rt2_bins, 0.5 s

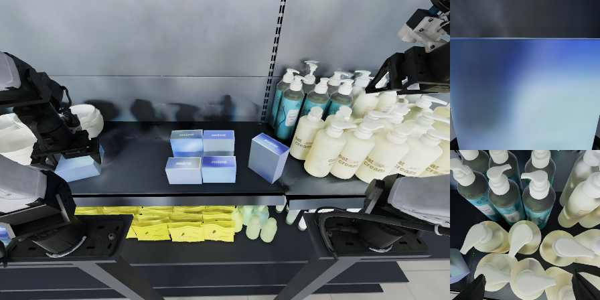R 213 -361 244, 66 10 -75, 7 -100 -7, 76. L 196 393 35, 14 10 -98, 34 -94 -5, 91. Camera -165 3 404, 75 -2 -66, -2 -100 1

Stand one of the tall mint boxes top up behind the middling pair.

0 128 128 128 128 128 128 46 120 122 124 126 128 126 0
